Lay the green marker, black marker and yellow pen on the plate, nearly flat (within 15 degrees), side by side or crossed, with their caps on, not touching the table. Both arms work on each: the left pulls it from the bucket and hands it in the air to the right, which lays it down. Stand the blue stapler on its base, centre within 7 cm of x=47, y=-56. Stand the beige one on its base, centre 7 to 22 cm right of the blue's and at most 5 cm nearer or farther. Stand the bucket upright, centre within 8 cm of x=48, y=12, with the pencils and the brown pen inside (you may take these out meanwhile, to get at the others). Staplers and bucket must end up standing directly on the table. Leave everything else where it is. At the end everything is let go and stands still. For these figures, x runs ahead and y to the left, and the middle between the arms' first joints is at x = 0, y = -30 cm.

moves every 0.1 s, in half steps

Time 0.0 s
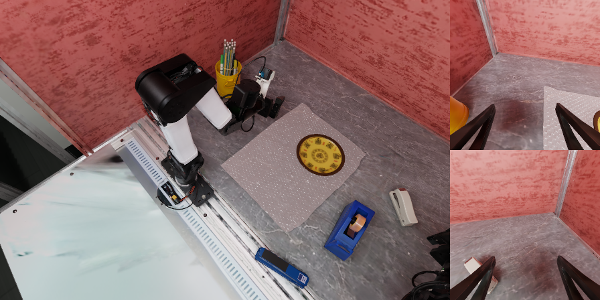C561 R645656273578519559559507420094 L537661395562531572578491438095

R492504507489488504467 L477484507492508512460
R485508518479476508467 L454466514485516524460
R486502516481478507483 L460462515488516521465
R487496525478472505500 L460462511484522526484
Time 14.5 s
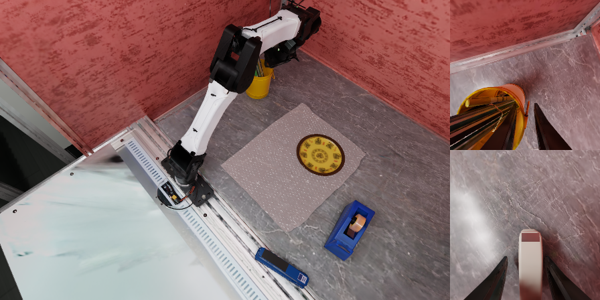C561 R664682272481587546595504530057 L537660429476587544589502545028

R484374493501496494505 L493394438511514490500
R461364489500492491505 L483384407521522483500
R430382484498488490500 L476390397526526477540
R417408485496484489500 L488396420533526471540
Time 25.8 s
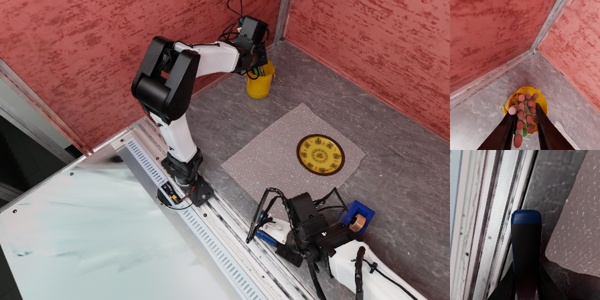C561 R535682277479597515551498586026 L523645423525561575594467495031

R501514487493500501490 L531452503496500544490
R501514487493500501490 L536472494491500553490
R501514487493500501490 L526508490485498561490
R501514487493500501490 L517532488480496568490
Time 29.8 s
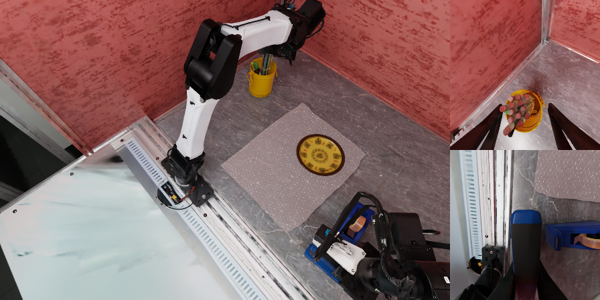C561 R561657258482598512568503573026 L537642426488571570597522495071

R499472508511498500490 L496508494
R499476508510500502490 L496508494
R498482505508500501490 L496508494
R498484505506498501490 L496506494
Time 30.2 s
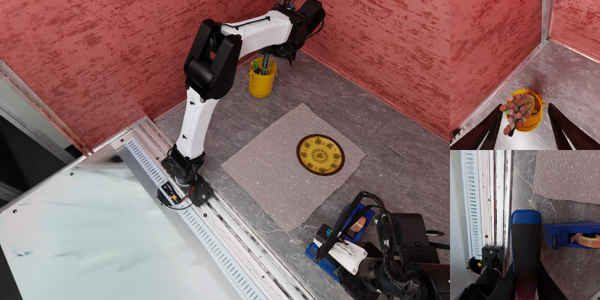C561 R561656258482597514568502573026 L537642426487571570597522495071

R498484504506498501490 L497506497
R498484504 L497506497
R498484504 L498506499
R498484504505500502490 L498504499
R499484506505500502490 L498504499
R498484505506498501490 L498504499
R524474495506504501490 L498504499
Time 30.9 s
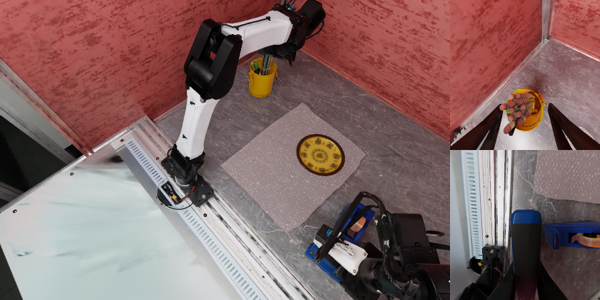C561 R561655258482597514568503573026 L537642426487571569597523495071

R552464486506508501490 L498504499
R573456478506512501490
R548462482506504501490 L498504499
R546474486504498502490 L503480499
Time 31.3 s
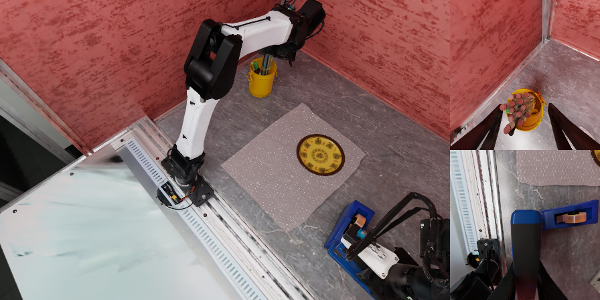C561 R573652256484597517575501566026 L536642426487571569597523495071

R553482489503498503490 L506456501
R577484491504506502490 L510432502
R559488496 L506438501
R555488500504496500490 L497450497498496499500
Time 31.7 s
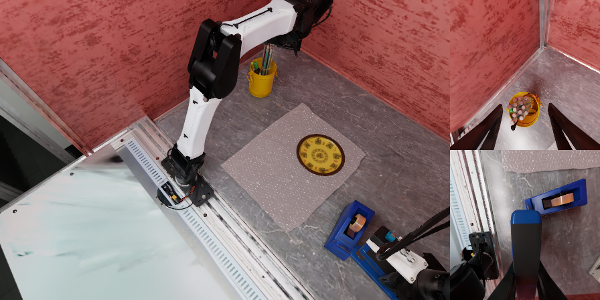C561 R584651255485597518580501560026 L539633427488570570597522495071

R560488507504498502490 L491464491494492499500
R577488510505504502490 L492464494493488497500
R561488510 L490472493493488497500
R557488519506502501490 L483484490491482491500
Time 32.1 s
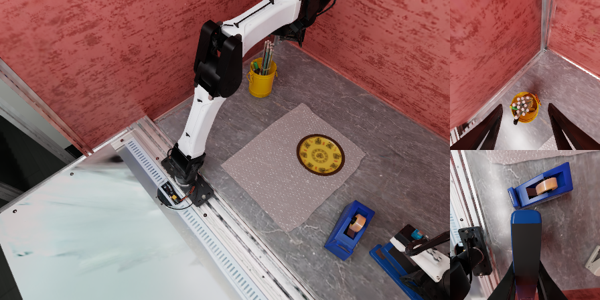C561 R596651255485597518583502556026 L539626427486571569598520498071

R561488530507504499490 L473500486488478488500
R575488538506508501490 L471506487487474485500
R563490531505506498490 L476506489489478486500
R561492536505508498490 L475508491489476482500
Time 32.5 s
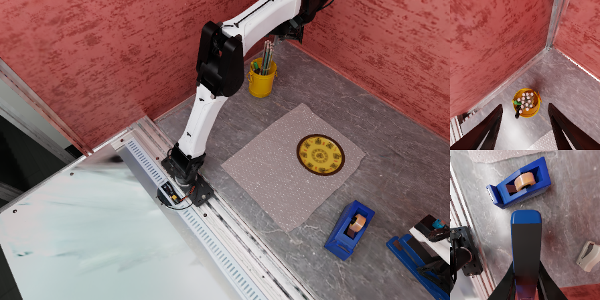C561 R606651260486597519585502553026 L536626425482574565598517507071

R562494539505508498490 L474512490488472479500
R576496545504512500490 L472514490485470476500
R561498536504512500490 L479510493488476479500
R552508541504514500490 L478512490488474479460
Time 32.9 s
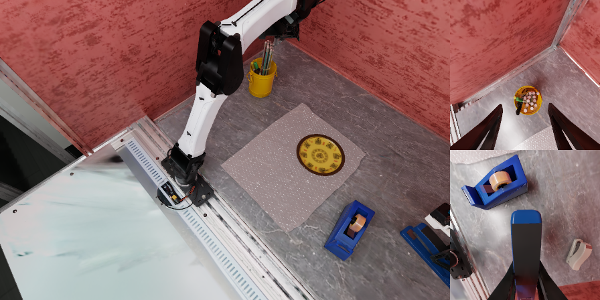C561 R616652265487597520587502549026 L532627425481578560598510519062

R544516548504514500490 L477514487488474477460
R554524561504518500490 L475516487487470476476
R545518551504514500490 L479512488488476479500
R539522555505514498490 L477512487488476479500
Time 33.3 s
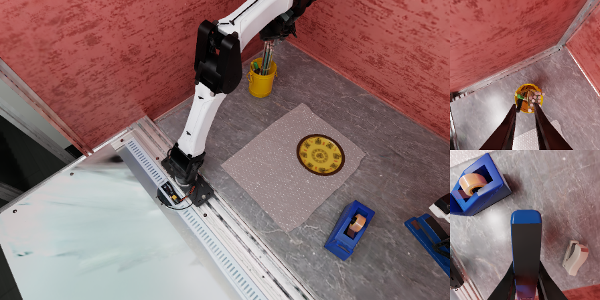C561 R624658272488597520591503542026 L529629424480582554595504530029

R536524560505514498490 L478512486488474477500
R542532572505516498490 L476512485487472476500
R538528561505514498490 L477510483488476479500
R541528560505516498490 L476510480488474479500
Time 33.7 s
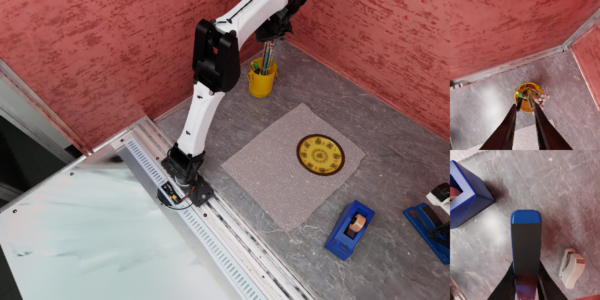C561 R629664280488597521593503537026 L526631424481585549591498540029

R542528563503516497490 L476510480486474478500
R550532573504518495490 L473506477487470476500
R540528562503514497490 L474502480489474480500
R539534555503514497490 L473504477487470476500
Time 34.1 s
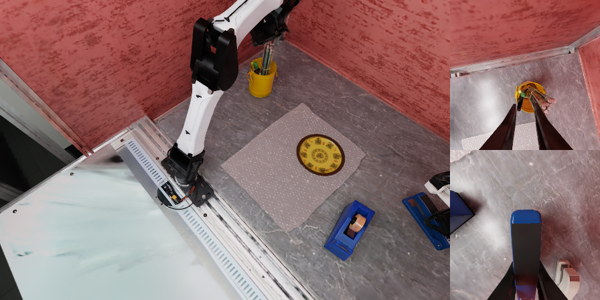C561 R634671289490597522595503531026 L524634423481589542586494551029

R538540552502514496490 L471504472486466472500
R534536546502512496490 L473498472488470473500
R526544536502510495490 L479502469487464470500
R518546523502506495490 L491500465487460466500
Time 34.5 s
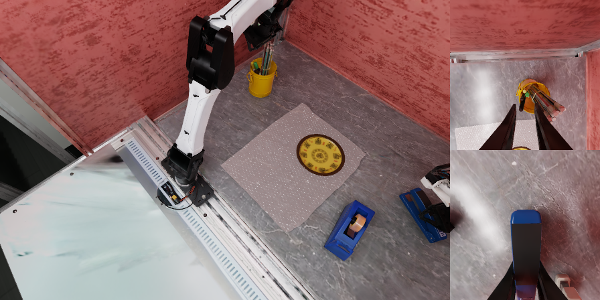C561 R638678294491597523597503526026 L520637421484592534576490564029

R513536515502504495490 L500508461486454463500
R507534508 L505514459485452460500
R501524503 L510514458485452460500
R499514502 L514508465487454461500
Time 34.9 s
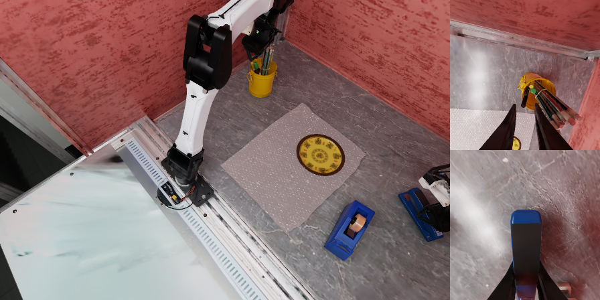C561 R639681295492597525597501525026 L521643417489597524559487579029

R497510501 L514500473491460465500
R496510498 L513496477492466470500
R496510498 L508494477493470473500
R496510498 L508492477494472475500
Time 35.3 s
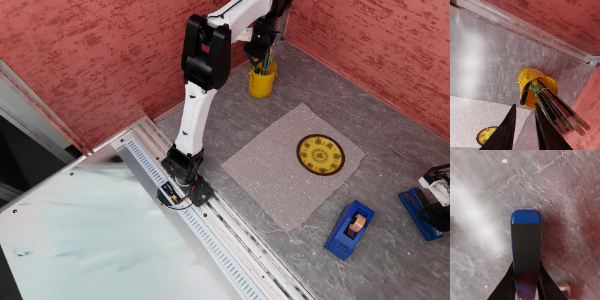C561 R640681296493597525597501525026 L523646415496598519546485588029

R496510498 L506492476494472475500
R496510498 L507490479495476478500
R496510498 L504486482496480480500
R496510498 L503484484497484483500
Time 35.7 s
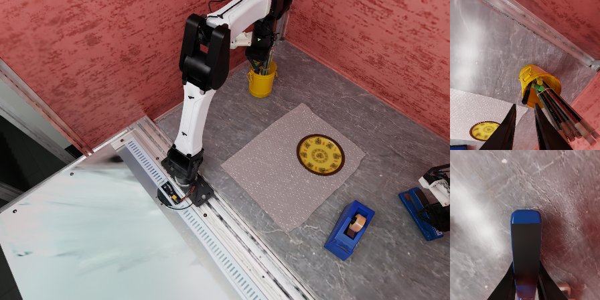C561 R640681296493597525597501525026 L524647413500599516537485592029

R496510498 L499482487498488486500
R496508498 L498480486498490486500
R497508497 L497478488499492488500
R497508497 L495478487499494488500
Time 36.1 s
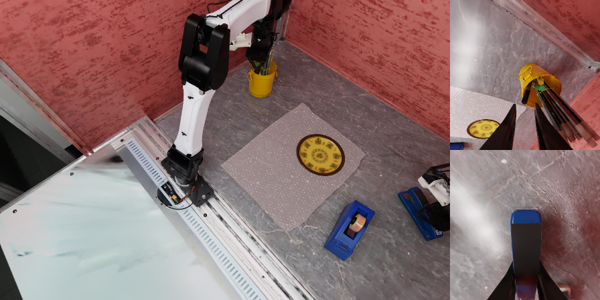C561 R640682296493597525597501525026 L524648413501599516534485593029

R497508497 L497478488498496490500
R498508495 L497478488498496490500
R498506495 L495478487498496490500
R497508497 L495478487498496490500
R498508495 L495478487500496491500
R497506497 L495478487500496491500
R498508495 L495478487500496491500
R498508495 L495480487500496491500
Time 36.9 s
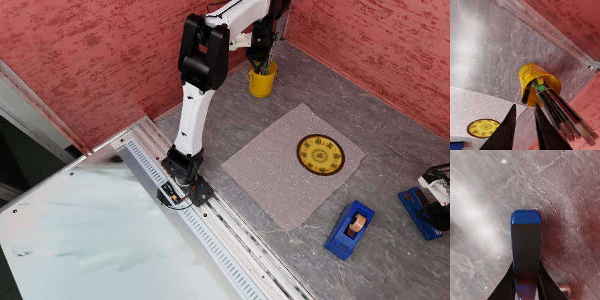C561 R640682296493597525597501525026 L524648413502599516534484593029

R497508497 L495480487497496492500
R498508495 L495480487497496492500
R498508495 L497480488497496492500
R498508495 L497480488497496492500
R498508495 L495480487497496492500
R497508497 L495478487497496492500
R498508495 L495480487497496492500
R498506495 L495480487497496492500
R497506497 L497480488497496492500
R498506495 L495480487497496492500
R497506497 L495480487497496492500
R498506495 L495478487497496492500
R498506495 L495480487497496492500
R497506497 L495482506492504479500
R497506497 L494484524484514467500
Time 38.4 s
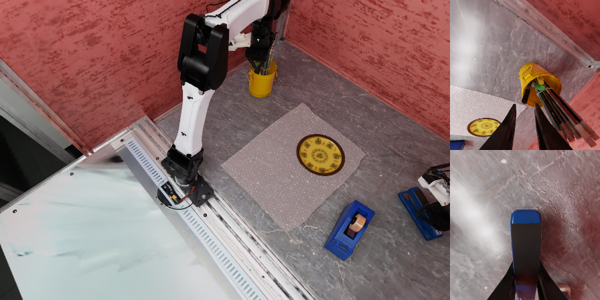C561 R640682296493597525597501525026 L524647414505599515533485593029

R497506497 L494484539480520456500
R498506495 L500492544477528453500
R498506495 L509504524477530459500
R497506497 L515506505478528466500
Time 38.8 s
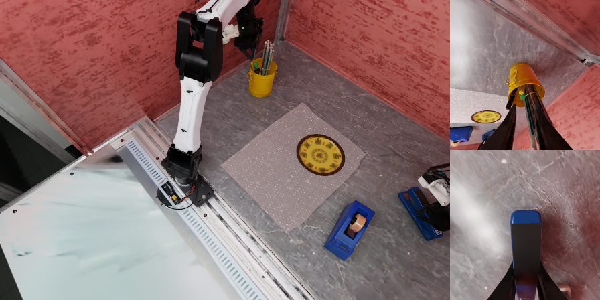C561 R640682296493597525597501525026 L521647424523597508538484591029

R497506497 L521506488483522475500
R498506495 L523504484489514482500
R497506497 L521514483491508485500
R497506497 L520524485492504490500
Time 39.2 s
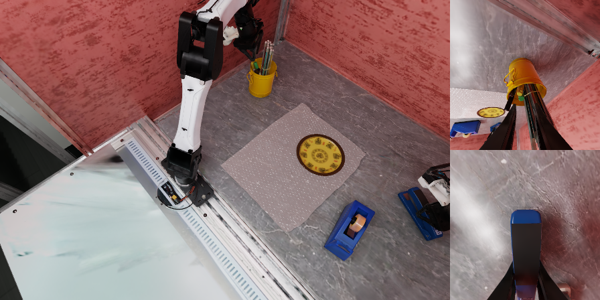C561 R640682296493597525597501525026 L522649424529596503543485589029

R497506497 L517522486493504490500
R498506495 L517516492495502491500
R497506497 L517514492498502490500
R497506497 L516512490495502491500
